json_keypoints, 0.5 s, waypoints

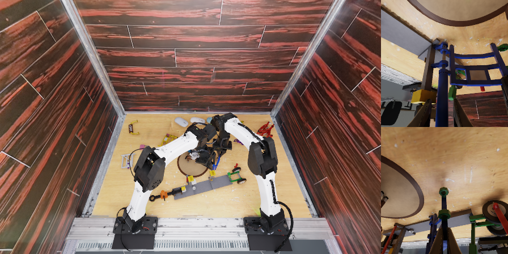R 333 -114 98, -26 5 -96, -16 -99 -1, 7. L 252 -57 133, -25 -43 -87, 87 -50 0, 25. Camera -114 51 911, 62 0 -78, 0 -100 0
{"right": {"points": [363.8, -120.4, 213.4, 334.8, -101.0, 97.7, 330.3, -128.0, 97.6]}, "left": {"points": [281.1, -5.9, 237.0, 271.2, -68.5, 132.6, 232.0, -45.8, 132.6]}}

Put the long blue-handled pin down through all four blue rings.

{"right": {"points": [363.5, -119.2, 205.2, 329.6, -107.4, 90.2, 327.3, -127.3, 90.6]}, "left": {"points": [281.2, -6.1, 236.9, 271.8, -68.9, 132.5, 232.0, -45.9, 132.4]}}
